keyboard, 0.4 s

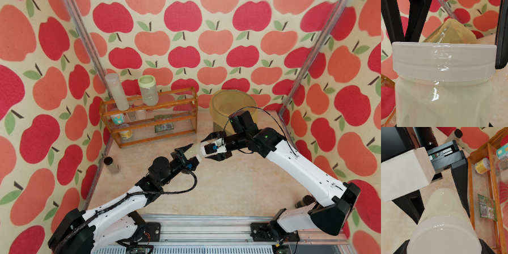R 65 574 377, -79 60 15, -25 -53 81, 62. L 17 626 395, 72 5 69, 50 66 -56, 63. Camera 883, 0 76 65, 100 0 0

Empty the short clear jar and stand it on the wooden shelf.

R> a1 f2 s1 k5 e6 j3 x15 L> w1 x16
